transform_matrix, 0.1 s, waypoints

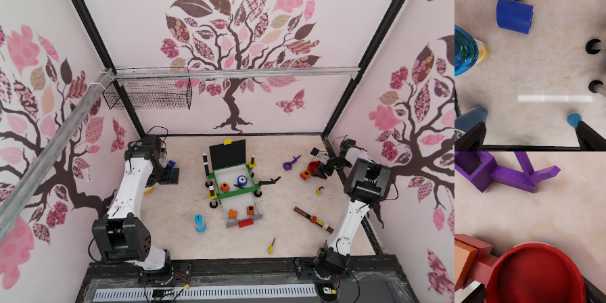R 458 -431 30, 34 38 -86, 79 -61 4, 86. L 301 315 195, 20 1 -98, 1 -100 -1, 94. Camera -125 60 888, 64 -1 -77, -3 -100 -1
right matrix: 0.515 0.789 0.336 0.458 0.693 -0.614 0.378 -0.431 0.504 0.038 -0.863 0.030; gripper: 0.086
left matrix: 0.980 0.006 0.200 0.301 0.004 -1.000 0.010 0.315 0.200 -0.009 -0.980 0.195; gripper: 0.094

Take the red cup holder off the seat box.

right matrix: 0.524 0.794 0.308 0.447 0.674 -0.607 0.421 -0.425 0.521 -0.013 -0.853 0.024; gripper: 0.045
left matrix: 0.980 0.007 0.199 0.301 0.005 -1.000 0.008 0.315 0.199 -0.007 -0.980 0.196
